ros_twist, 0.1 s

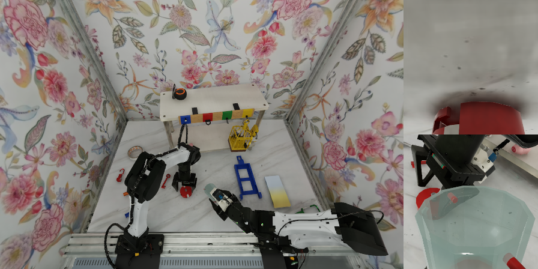R 163 -21 126, 71 59 -39, 69 -69 21, 52. L 229 125 27, -38 4 -92, -10 -100 0, 74. Camera -110 31 878, 64 1 -77, 0 -100 -1

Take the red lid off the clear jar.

right_twist: {linear: {x: 0.000, y: 0.000, z: 0.000}, angular: {x: 0.00, y: 0.00, z: 0.00}}
right_gripper: {position: 0.011}
left_twist: {linear: {x: 0.140, y: -0.039, z: 0.097}, angular: {x: -0.11, y: -0.60, z: 0.10}}
left_gripper: {position: 0.075}
